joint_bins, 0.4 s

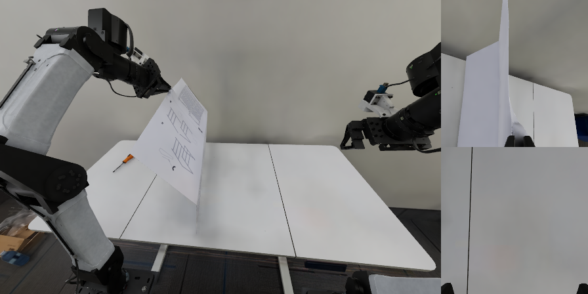R joints -12 77 98 -83 -5 -11, 282 -356 311, 48 -1 -88, -1 -100 1, 95. L joints -5 102 133 -66 19 -34, 441 219 424, 75 -38 -54, 3 -79 61, 8. Camera -65 -14 567, 79 10 -61, 9 -100 -4

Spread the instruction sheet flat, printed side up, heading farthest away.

128 128 128 128 128 128 255 157 121 103 132 139 164 0
